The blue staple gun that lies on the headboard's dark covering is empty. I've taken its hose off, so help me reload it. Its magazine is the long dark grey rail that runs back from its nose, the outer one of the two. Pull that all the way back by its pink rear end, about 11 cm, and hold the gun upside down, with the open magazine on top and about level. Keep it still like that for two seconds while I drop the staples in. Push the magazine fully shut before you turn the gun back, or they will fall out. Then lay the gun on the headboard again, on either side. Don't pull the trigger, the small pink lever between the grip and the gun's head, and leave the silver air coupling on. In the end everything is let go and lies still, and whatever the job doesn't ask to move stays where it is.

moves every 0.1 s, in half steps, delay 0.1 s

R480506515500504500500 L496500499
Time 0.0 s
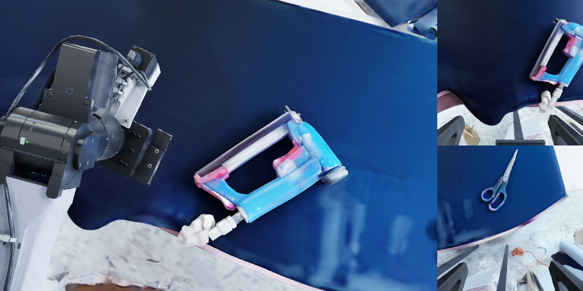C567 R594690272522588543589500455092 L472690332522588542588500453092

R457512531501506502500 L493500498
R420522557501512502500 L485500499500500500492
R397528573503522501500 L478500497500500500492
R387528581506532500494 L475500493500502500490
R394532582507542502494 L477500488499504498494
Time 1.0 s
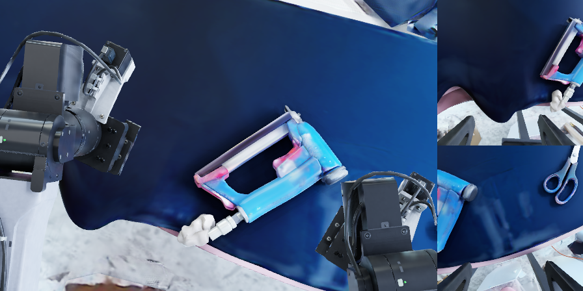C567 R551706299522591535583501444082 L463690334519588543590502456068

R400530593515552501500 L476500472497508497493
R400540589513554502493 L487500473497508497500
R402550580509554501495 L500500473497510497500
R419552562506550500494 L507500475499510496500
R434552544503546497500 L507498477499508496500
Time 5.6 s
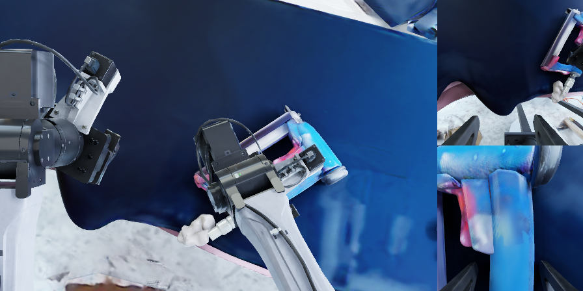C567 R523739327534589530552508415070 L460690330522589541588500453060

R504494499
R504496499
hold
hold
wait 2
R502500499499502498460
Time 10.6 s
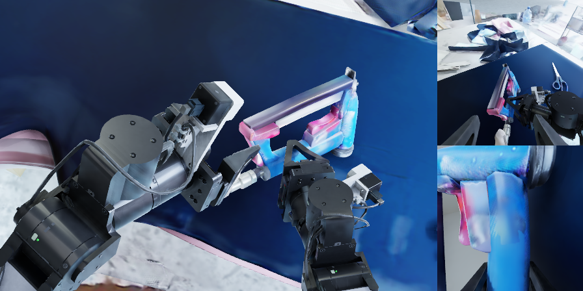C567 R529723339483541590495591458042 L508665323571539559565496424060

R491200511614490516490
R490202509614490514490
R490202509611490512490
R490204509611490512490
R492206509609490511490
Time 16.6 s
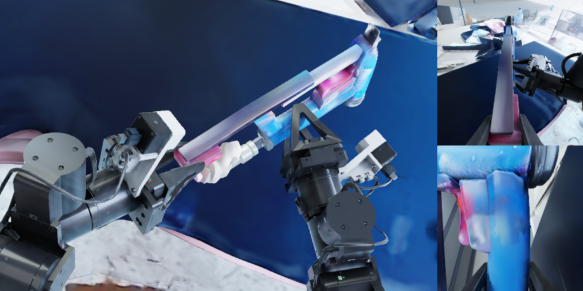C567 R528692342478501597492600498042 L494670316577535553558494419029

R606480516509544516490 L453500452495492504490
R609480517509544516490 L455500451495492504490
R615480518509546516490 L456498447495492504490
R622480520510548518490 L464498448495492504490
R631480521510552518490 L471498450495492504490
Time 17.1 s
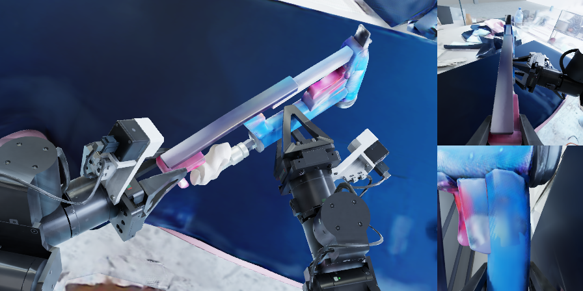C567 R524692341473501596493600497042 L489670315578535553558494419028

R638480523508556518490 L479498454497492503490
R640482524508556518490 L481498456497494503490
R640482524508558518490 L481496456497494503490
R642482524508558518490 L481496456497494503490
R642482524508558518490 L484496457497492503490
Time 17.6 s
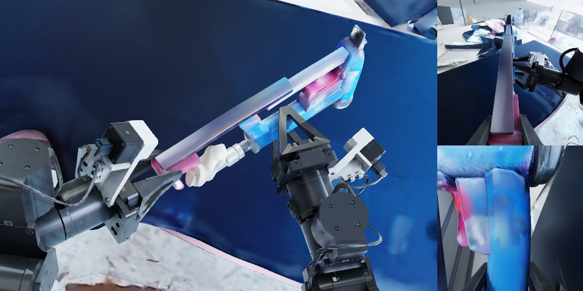C567 R523692341471500596493600498042 L488670314578534553558494419028

R645482525508558518490 L484496457497492503490
R645482525508558518490 L484496457497492503490
R645482525508558518490 L484498457495492504490
R645482525508558518490 L484498457495492504490
R645482525508558518490 L484498457495492504490
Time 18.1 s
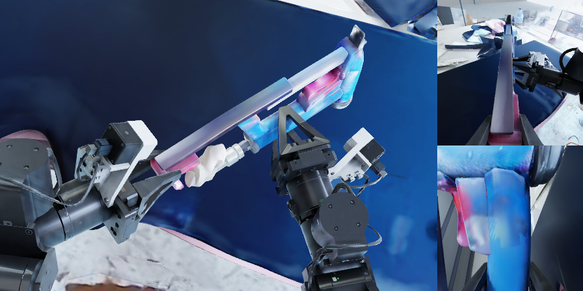C567 R523692341471500596493600498042 L487670314578534553558494419028

R645482525508558518490 L484496457497492503490
R645482525508558518490 L484496457497492503490
R645482525508558518490 L484496457497492503490
R645482525508558518490 L484498457495492504490
R645482525508558518490 L484498457495492504490
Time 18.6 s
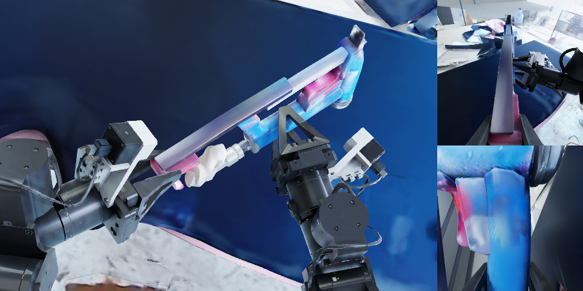C567 R523692341471500596493600498042 L487670314578534553558494419028

R645482525508558518490 L484498457495492504490
R645482525508558518490 L484496457497492503490
R645482525508558518490 L484496457497492503490
R645482525508558518490 L484496457497492503490
R645482525508558518490 L484498457495492504490
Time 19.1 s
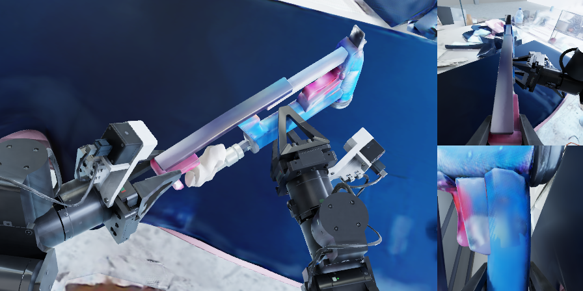C567 R523692341471500596493600498042 L487670314578534553558494419028

R645482525508558518490 L484498457495492504490
R645482525508558518490 L484498457495492504490
R645482525508558518490 L485496459497492503490
R645482525508558518490 L485496459497492503490
R645482525508558518490 L484498457495492504490
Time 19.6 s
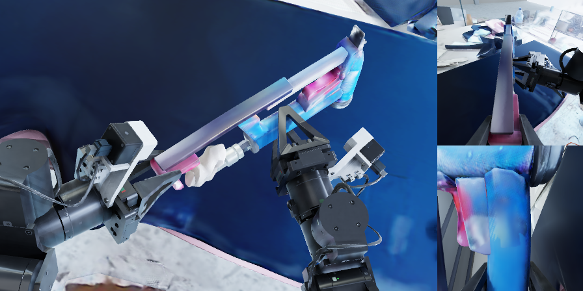C567 R523692341471500596493600498042 L487670314578534553558494419028

R645482525508558518490 L484498457495492504490
R645482525508558518490 L484498457495492504490
R645482525508558518490 L484498457495492504490
R645482525508558518490 L485496459497492503490
R645482525508558518490 L485496459497492503490
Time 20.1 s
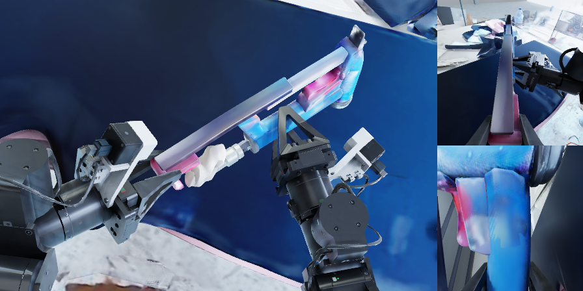C567 R523692341471500596493600498042 L487670314578534553558494419028

R607472518511542515490 L507498475497492503490
R571460513517526513490 L529500493495492504490
R527446500522508510490 L546496512495492504490
R474432483528486503490 L552496531494492502490
R440426469532474500490 L564492549493492498490
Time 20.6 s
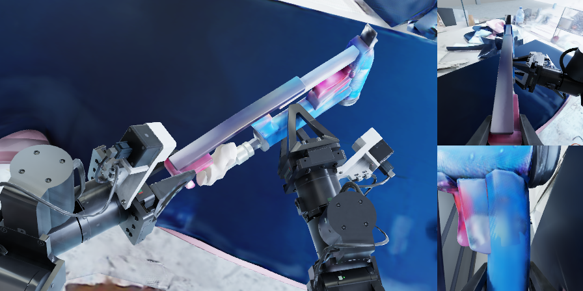C567 R527691342475500597492600498042 L492669314576535555559498419028

R409420458535460497490 L578488567492492496490
R399418455537458497490 L588490583492492494490
R395418456538456494490 L595492593493492492490
R395414456540456493490 L603492599495490491490
R395410454542456493490 L613490602497490490490
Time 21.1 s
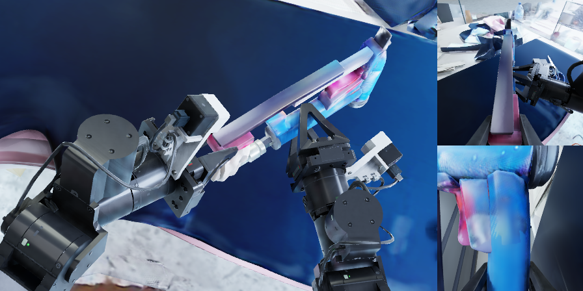C567 R530693342478502598489599495041 L506670323575540553558498418028

R393406455544456492490 L597486591498490488490
R393404455545456490490 L578486578500490487490
R393402455547454489490 L555482560502490487490
R391396455549454490490 L544476553504488486490
R390394453549454490490 L541474550504488486490
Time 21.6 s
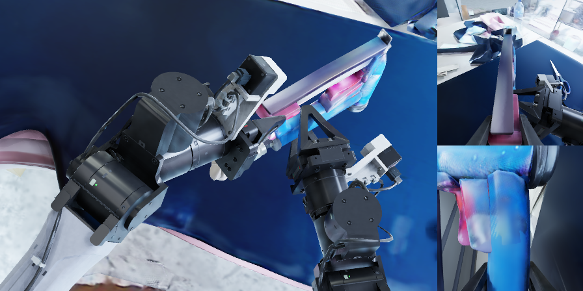C567 R531695342479505598488599492041 L519672333575542551557496418028

R388394454549454490490 L544474553504488486490
R386394453549452490490 L540474552504488486490
R382394452549450488490 L536474552506486486490
R375394452551448488490 L531474549506486486490
R373394451551448488490 L526476548506486486490
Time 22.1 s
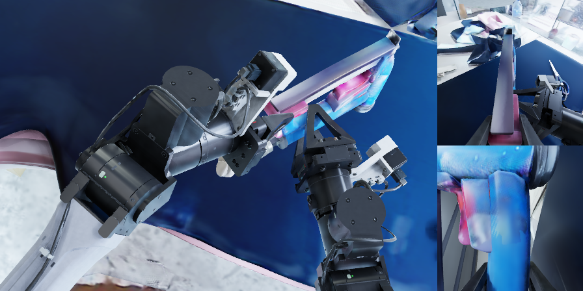C567 R533695343482505598487599493042 L522671333576543549556496417028

R373394451551448488490 L528474548506486486490
R373394451551448488490 L528476548506486486490
R373394451551448488490 L528474548506486486490
R373394451551448488490 L526476548506486486490
R399402461545460490490 L506480532506486486490
R424410474542470493490 L486484515506486486490
R450418482538482494490 L469488502506486486490
R474426492535494497490 L456496489505488488490
R479426492534494500490 L456490487503490491532
R487426494533496504490 L461484483503492495532
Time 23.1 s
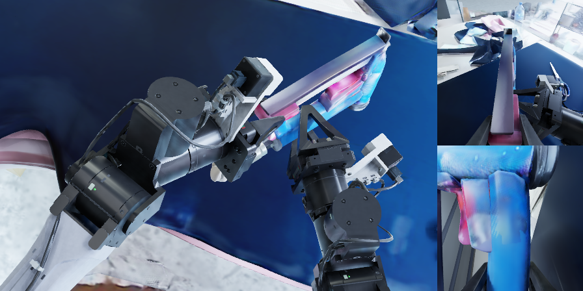C567 R530695342479505598491599493042 L518672332576539552559495419030

R496428495532498507490 L448474470501494496527
R498430494529500505490 L434468452
R496444489518500498490 L432476453495492504500
R494458481507502489490 L445486453490490507500
R489478472490502476490 L445496461483484514500
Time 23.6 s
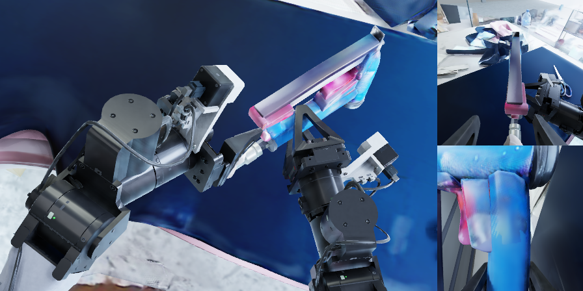C567 R529694342478504597492599494042 L508667328573536557563495423059

R484492463476502464490 L433504467481476519500
R482490457469502455490 L409506473478468522500
R483480461468502454490 L393508476476464523500
R490470468470504453490 L370510481476462523500
R497470472469506451490 L360516482474462523500
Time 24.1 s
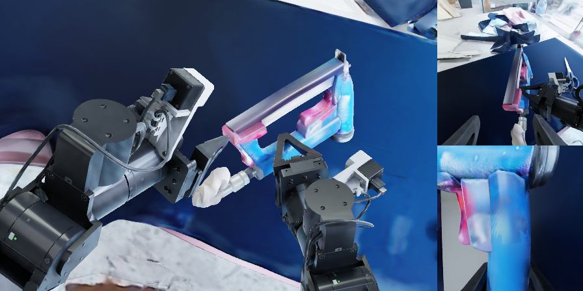C567 R525709335481540590513592462042 L496665326561548564574496433059

R505482475469508449490 L350520483472466524500
R510502480464510448490 L351522481471476522500
R512532486456512447490 L385522476474488517500
R515564489446512444490 L427528475475502512500
R518590484439514440490 L484526469478516505500
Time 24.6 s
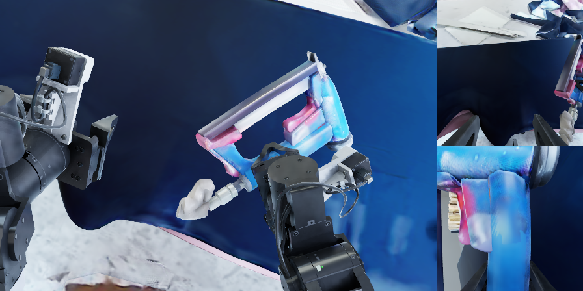C567 R521708331493562578536575444042 L462664329530560574592502461059

R523598474434514437490 L509514468485518500500
R531596467433514435490 L518508471491514497500
R537586465435514435490 L515498470495510497500
R547574462441514435490 L513498475496508495500
R554566458444516436490 L511496475496506495500
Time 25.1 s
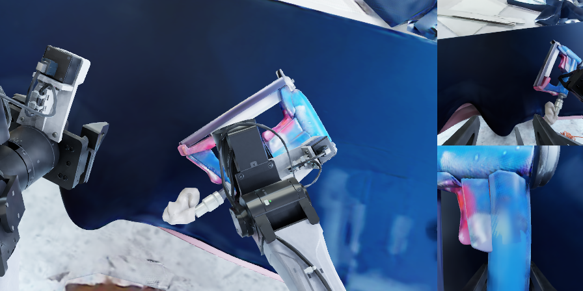C567 R517724332510585551551540424042 L460668328532566568590502456059

R560564451456516443490 L510498480497504497500
R563566446465514450490 L508500485
R565560441473514456490 L505500490
R564556446478514459490 L503498495
R563558448479514461490
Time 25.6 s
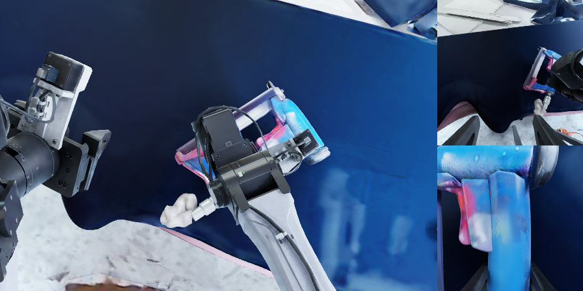C567 R516732332520590539554523419042 L461668326534567566589500455059

R559550454482514464490
R556536459485514465490
R555530461486514464490
R555530457485514465490
R557530454483514466490
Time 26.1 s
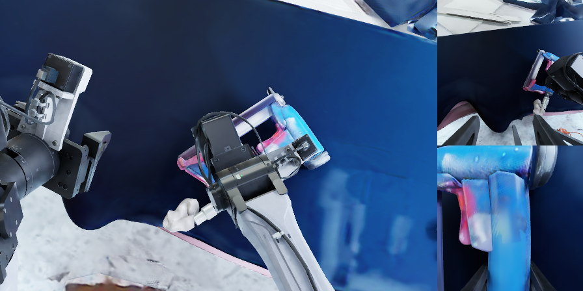C567 R516736332521590539555522419042 L461667325534567566589500455059

R558530452482514464490
R558530452482514464490
R556528452481512466490
R553524456480510471490
R547520457481508475490
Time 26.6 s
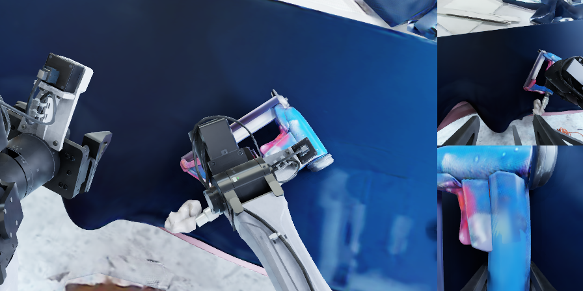C567 R518737331526588539553520418042 L462667325534567566589500454059

R542518461480506477490
R535516466481504481490
R526512471483502487490
R517508474487500492490
R513508475487498492490
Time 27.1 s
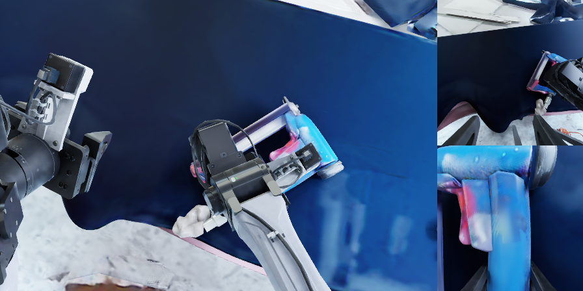C567 R522738329534587536552514416042 L462667325534567566589500454059

R512508477487498494490
R510506480490498495490
R509506482490498495490
R507506483490498495490
R505506484491498497490
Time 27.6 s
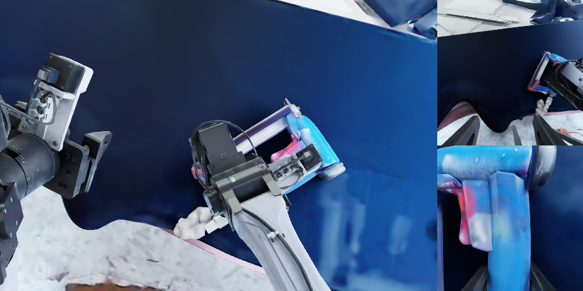C567 R522738328535587534552513415042 L462667325534567566589500454059

R503506489493498498490
R498506494
R495506497
R494506500
R494506500
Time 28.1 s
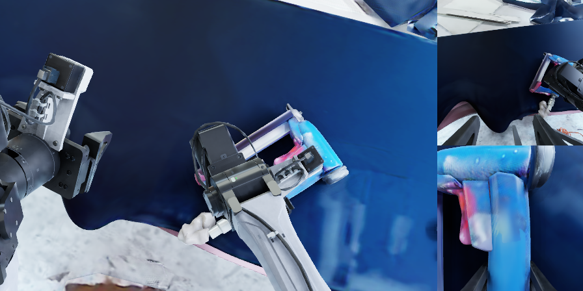C567 R524738326538587532553508415042 L462667325534567566589500454059

R494504502
R494502502499500504527
R494500502499500504527
R494484500499500504525
R487470498498498507500
R480438492495498510500
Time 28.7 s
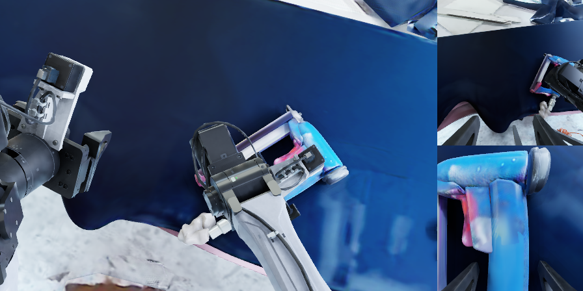C567 R524737327539586533552508415067 L461667325534566567589500455059

R473418481493498511500
R472430473489500510500
R472464465483498507500
R475514462477498505500
R480544471476498504500
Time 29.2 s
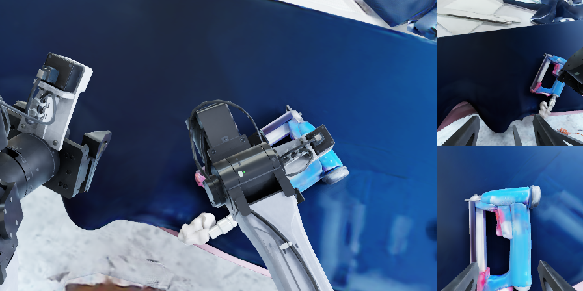C567 R523716327536585539552516416068 L461667325534566567589500455059

R481552481478498505500
R477548488481498506500
R478546490483498507500
R476544491483498507500
R477536493488498508500
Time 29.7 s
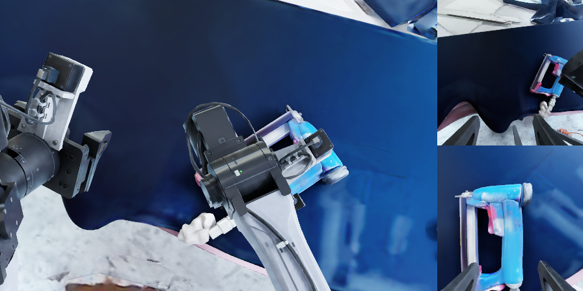C567 R523718325538586534552511415068 L461667325534566567589500455059

R479524494492498507500
R486510496496498508500
R493502498
hold
hold
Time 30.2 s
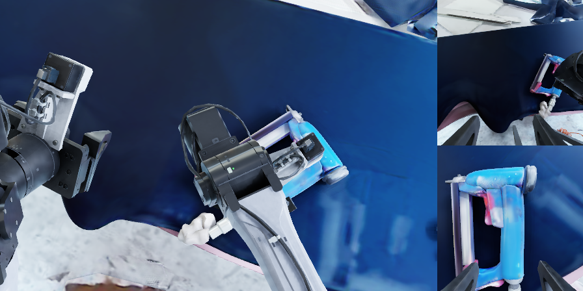C567 R520722324534589530552508415068 L461667325534566567589500455059

R503498501
R504498501
R504498501
R504498501
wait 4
R501496502
R499494503
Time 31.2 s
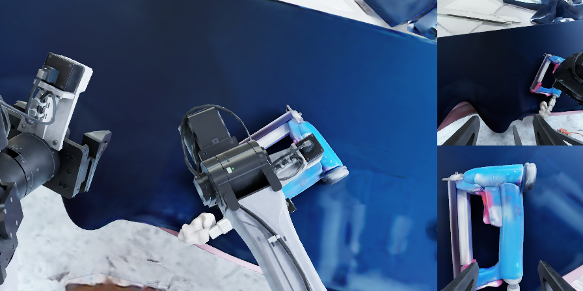C567 R520723324534589529552508415068 L461667325534566567589500455059

R499494503
R501494502
R501494502
R501494502
R501492502
R501492502
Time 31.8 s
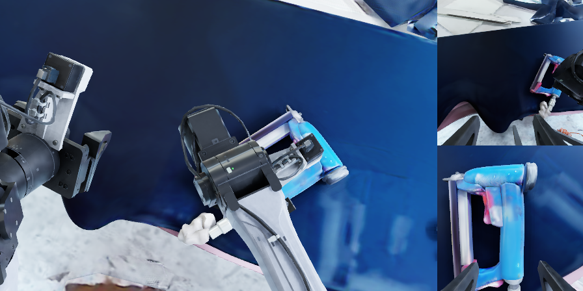C567 R520723324534589529552508415068 L461667325534566567589500455059

done
